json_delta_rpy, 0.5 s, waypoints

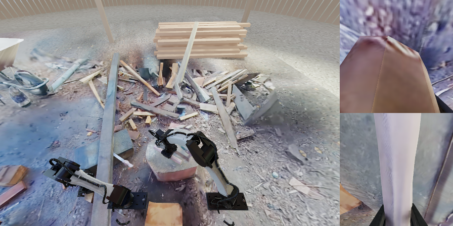R 275 45 256, -6 0 -100, 83 -56 -5, 30. L 68 612 62, -27 -5 -96, 25 -97 -2, 81. Camera -107 22 1157, 66 2 -75, 1 -100 -2

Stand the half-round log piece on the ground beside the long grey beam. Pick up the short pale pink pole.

{"right": {"position": {"x": 13.9, "y": 10.4, "z": -23.5}, "rotation": {"roll": 1.3, "pitch": -4.1, "yaw": -0.6}, "grip": 0.00}, "left": {"position": {"x": -3.6, "y": -25.1, "z": -20.4}, "rotation": {"roll": -2.3, "pitch": 0.6, "yaw": 0.5}, "grip": 0.63}}
